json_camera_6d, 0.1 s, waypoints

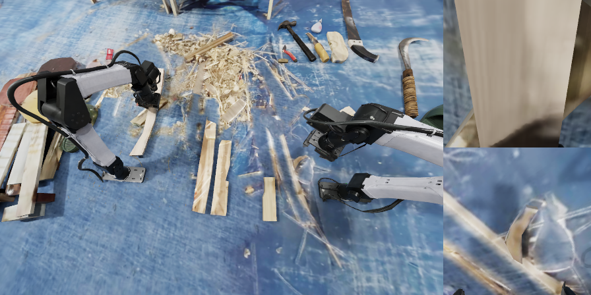R 354 9 598, 7 27 96, 79 58 -22, 64. L -354 -205 797, -14 28 95, 99 10 11, 45. Camera 716, -4 -33 -94
{"right": {"position": [0.354, 0.009, 0.598], "rotation": [0.614, -0.770, 0.170, 0.786, 0.578, -0.220], "gripper": 0.064}, "left": {"position": [-0.354, -0.205, 0.797], "rotation": [0.059, -0.957, 0.285, 0.989, 0.096, 0.115], "gripper": 0.045}}

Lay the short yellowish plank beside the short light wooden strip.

{"right": {"position": [0.391, -0.012, 0.595], "rotation": [0.683, -0.708, 0.179, 0.729, 0.652, -0.209], "gripper": 0.065}, "left": {"position": [-0.354, -0.211, 0.790], "rotation": [0.067, -0.960, 0.273, 0.988, 0.102, 0.116], "gripper": 0.000}}
